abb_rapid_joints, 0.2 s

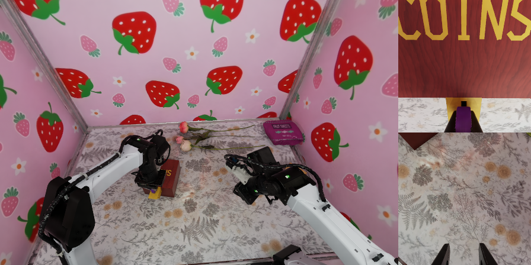R joints 21 63 57 -56 -10 -17, 233 -184 174, 37 33 -87, 65 -76 -1, 32. L joints -31 108 89 -73 0 -18, 295 131 105, -4 1 -100, -21 -98 -1, 12. Camera -75 -23 810, 68 -5 -73, -7 -100 0
T_ROB_R: MoveAbsJ [21.1,63.1,56.6,-55.7,-9.8,-17.0], vmax, fine, tool0;
T_ROB_R: g_MoveTo 32.1;
T_ROB_L: MoveAbsJ [-30.9,108.3,89.2,-73.3,0.0,-18.1], vmax, fine, tool0;
T_ROB_L: g_MoveTo 11.6;

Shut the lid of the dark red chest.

T_ROB_R: g_MoveTo 31.5;
T_ROB_L: MoveAbsJ [-31.1,106.9,89.2,-73.5,-0.3,-18.2], vmax, fine, tool0;
T_ROB_L: g_MoveTo 0.0;
